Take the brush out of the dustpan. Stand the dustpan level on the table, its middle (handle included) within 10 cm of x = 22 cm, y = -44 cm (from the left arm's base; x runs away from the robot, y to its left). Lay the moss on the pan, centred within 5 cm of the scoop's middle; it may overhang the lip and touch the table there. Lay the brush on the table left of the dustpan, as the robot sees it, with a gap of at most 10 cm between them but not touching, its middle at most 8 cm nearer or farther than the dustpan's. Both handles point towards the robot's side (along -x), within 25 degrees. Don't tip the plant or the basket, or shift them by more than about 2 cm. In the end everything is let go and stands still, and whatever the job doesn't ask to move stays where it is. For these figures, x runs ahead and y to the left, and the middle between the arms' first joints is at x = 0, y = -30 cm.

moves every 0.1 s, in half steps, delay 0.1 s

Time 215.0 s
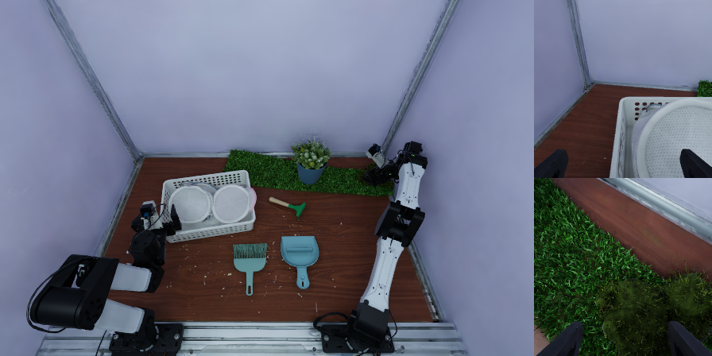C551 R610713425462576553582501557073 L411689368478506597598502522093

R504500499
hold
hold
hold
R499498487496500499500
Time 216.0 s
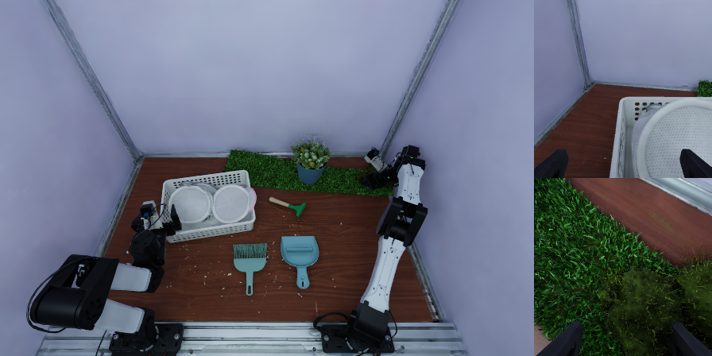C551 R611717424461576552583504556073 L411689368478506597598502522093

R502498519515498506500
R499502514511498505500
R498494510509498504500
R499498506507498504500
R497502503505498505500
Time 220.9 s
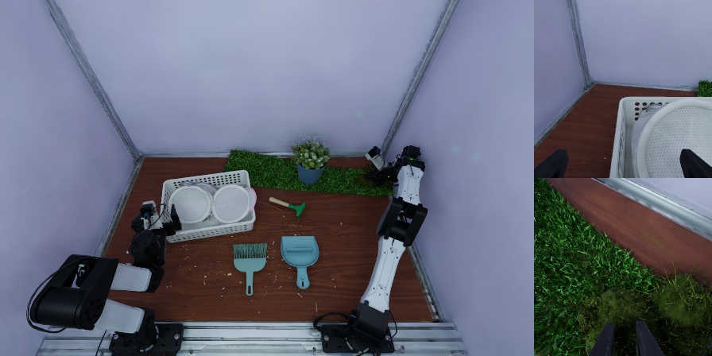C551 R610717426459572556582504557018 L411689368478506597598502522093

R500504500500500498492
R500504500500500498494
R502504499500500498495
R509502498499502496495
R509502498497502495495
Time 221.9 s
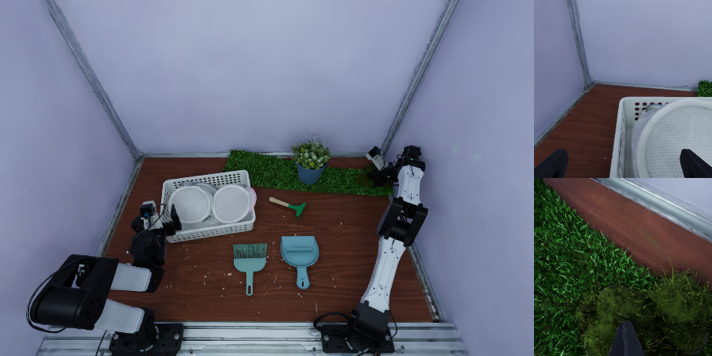C551 R611717427460572556583502556000 L411689368478506597598502522093

R497504497
R495490497500500502514
R493476494500500502514
R494466482500498500540
R497458470499498498540
R498456475501498496540
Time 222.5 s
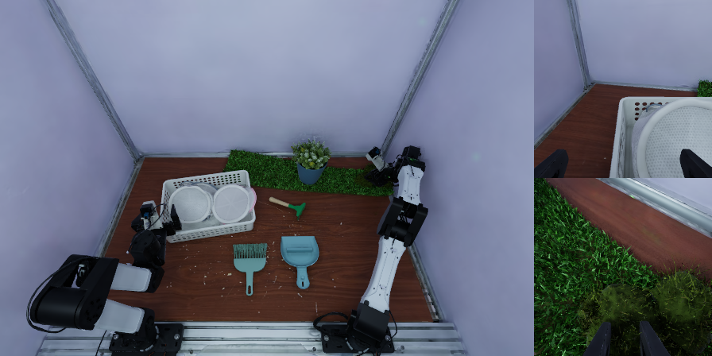C551 R610717424459573554582505556047 L411689368478506597598502522093

R501454488505498495533
R502454499509498496521
R503448505511498497508
R502444507511498497500
R502442507512498495500
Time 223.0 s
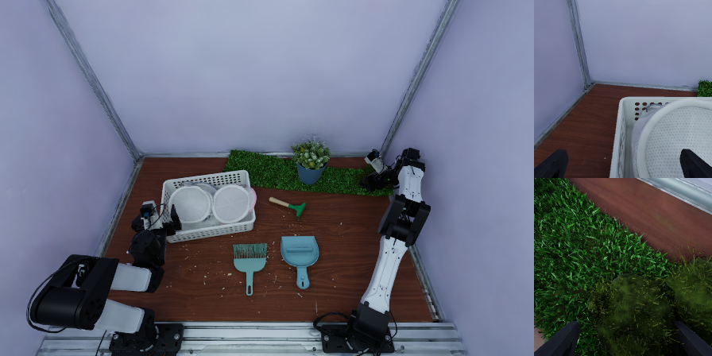C551 R609719422459575551582507556079 L411689368478506597598502522093

R504442507514498495500
R504448509511498497500
R502464507509500498500
R499490504
R496506501
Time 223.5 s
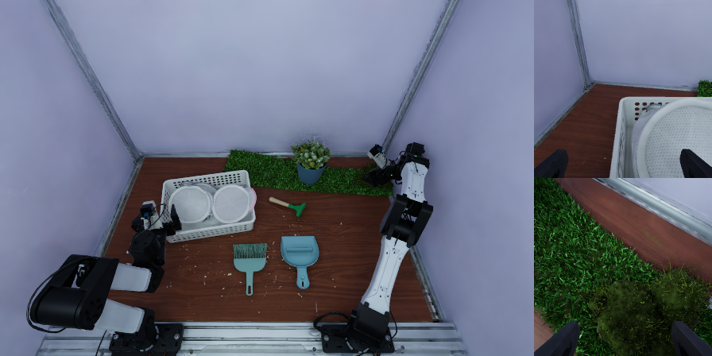C551 R610711423461574555582501557079 L411689368478506597598502522093

R496510501
R498508501
R498508501
R496508501
R496508499
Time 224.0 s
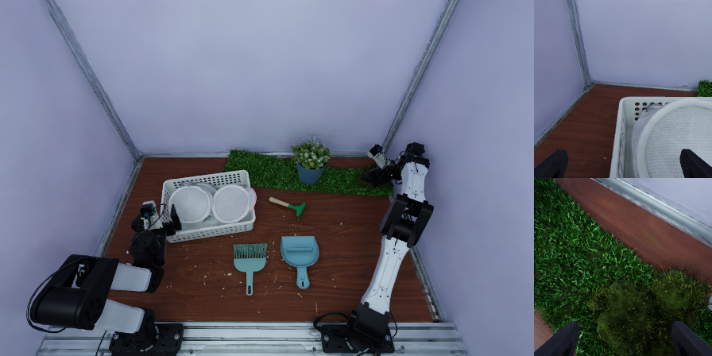C551 R610711423461573555582501557079 L411689368478506597598502522093

R496508499
R498506500
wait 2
R498510500503490495500
R496516499509478488500
R494528499509478488496
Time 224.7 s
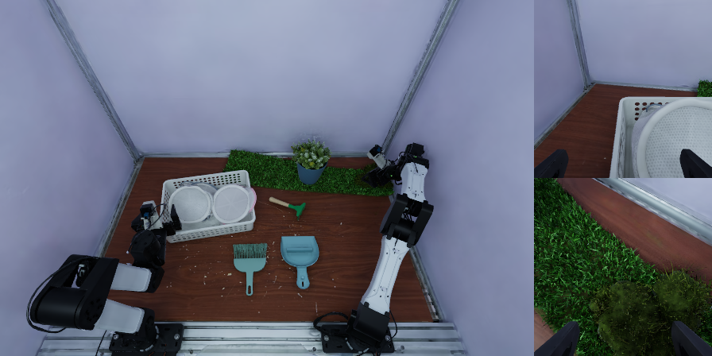C551 R610711423460573555581500559079 L411689368478506597598502522093

R494540501507480489500
R496550499504486493500
R500544502503490495500
R500546502501494496500
R500536502
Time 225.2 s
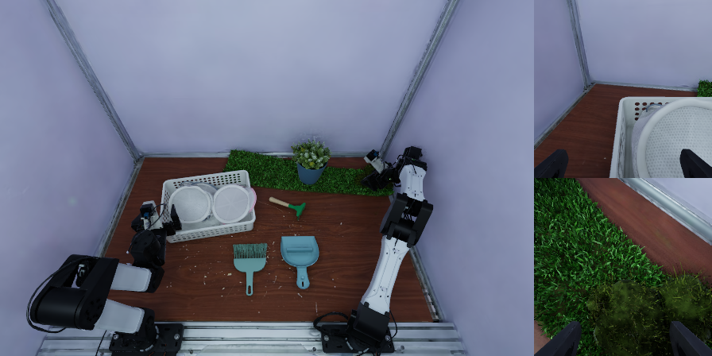C551 R609716423459573555576494565076 L411689368478506597598502522093

R498538500
R498540500
R500540500
R500536500
R500538500
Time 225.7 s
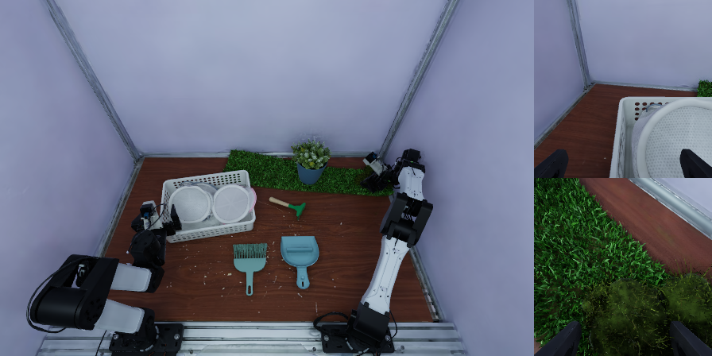C551 R610718424459572556576493565076 L411689368478506597598502522093

R499538498
R499530498
R499530498
R499530496
R497528495
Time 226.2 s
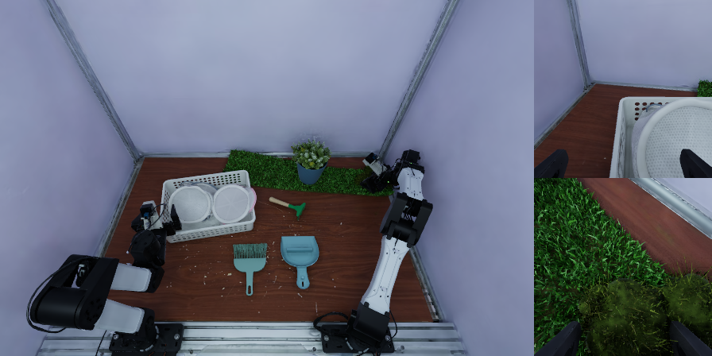C551 R610720424459572556575493565076 L411689368478506597598502522093

R499524496
R499514498
R499510496
R499510496
R499508496
R499508496
R499508496
R499508496
R499508498
R499508496
R499508496
R499508498
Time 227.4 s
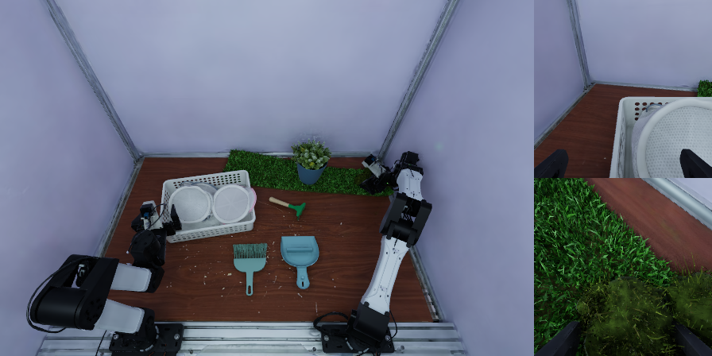C551 R610722424458572555575493566076 L411689368478506597598502522093

R499506496
R499506496
R500506498
R501506496
R501506496
R500506498
R500506498
R500504498
R500504500
R500504500
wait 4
R503504503500500500495
R507504506500500500495
R507504506500500500492
R507504504500500498492
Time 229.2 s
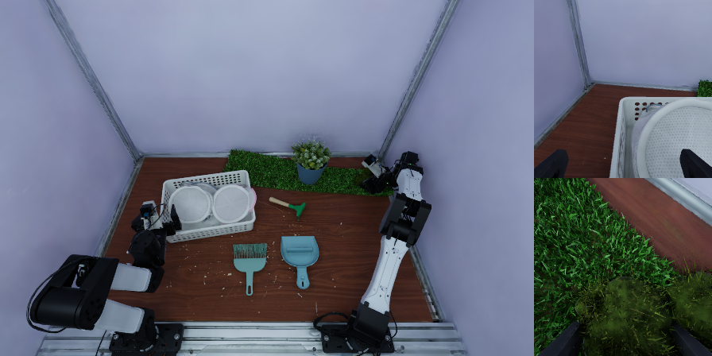C551 R609722423457573554575495566070 L411689368478506597598502522093

R507504504502500499492
R508504502502500499492
R508504502502502499492
R508504502502502499495
R508504502502502499495
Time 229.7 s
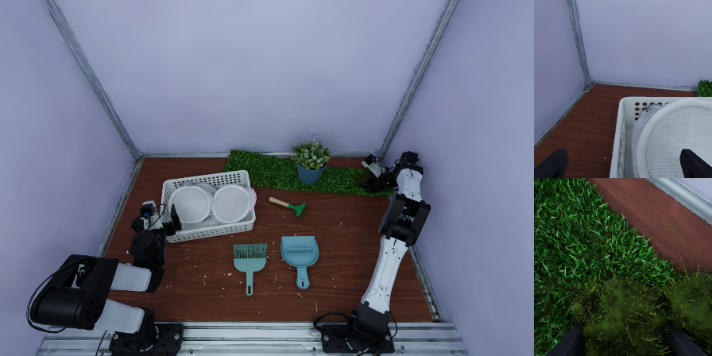C551 R609722424457572554575495566065 L411689368478506597598502522093

R508504502503502497506
R508504502
R507504504
R508504502
R508504502
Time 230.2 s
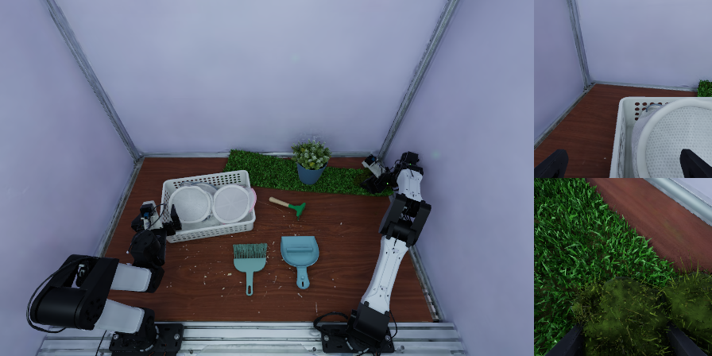C551 R609722424456572554575495566065 L411689368478506597598502522093

R508504502
R508502502
R508504502
R508504502
R508504502
R508504502
R508504502
R508504502
R504476499
R503448497
R499420494
R498394491
R485384470503506497500
R470374454505510497500
R466372455509512498500
R462380462515516498500
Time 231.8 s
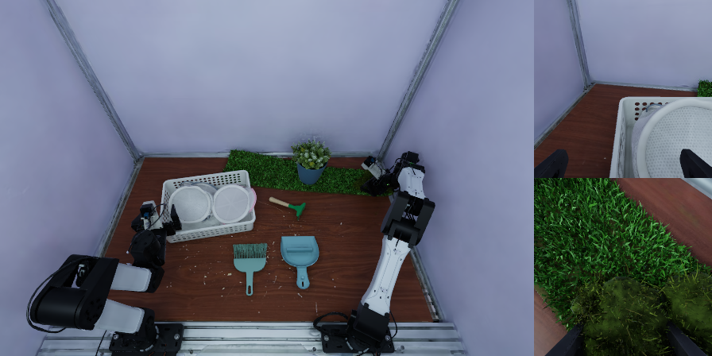C551 R606719412460579546577502564065 L411689368478506597598502522093

R462394470522518495500
R460400463524520496500
R475390494531514493500
R475394494530516495500
R471398491531518493500
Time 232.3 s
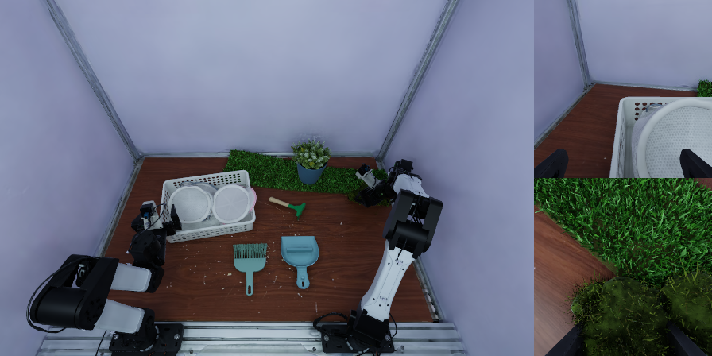C551 R598717400466582545582503557065 L411689368478506597598502522093

R458404469526520496500
R470394495530514495500
R469396499530516495500
R464404495530518495500
R447412473526518496500
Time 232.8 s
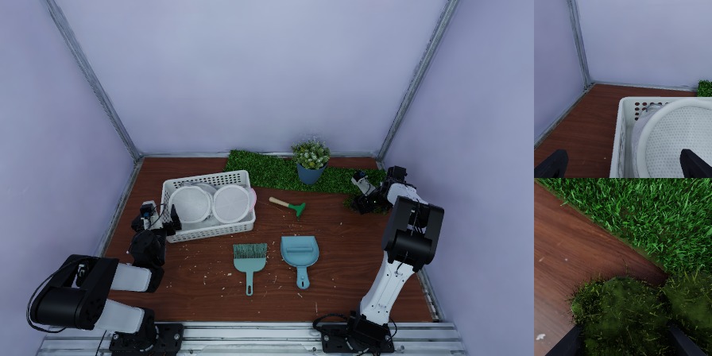C551 R590716388473585546587502548065 L411689368478506597598502522093

R458408494527514498500
R460406503530516497500
R457412500530520497500
R439420481525522498500
R453416497527518500500
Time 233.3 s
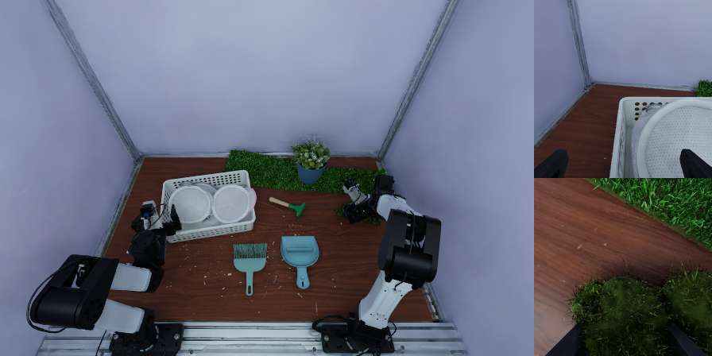C551 R579715377480587544591500541064 L411689368478506597598502522093

R455414506529520501500
R452420503529524501500
R433426486524524502500
R447424499526520504500
R450424504528522505500
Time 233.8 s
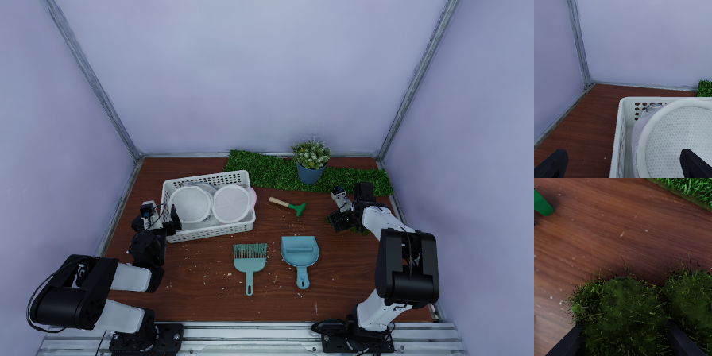C551 R568713369488588545594496534064 L411689368478506597598502522093

R445432499524526504500
R427436486521526505500
R443432498525520508500
R447434497524524510500
R442438492520526509500
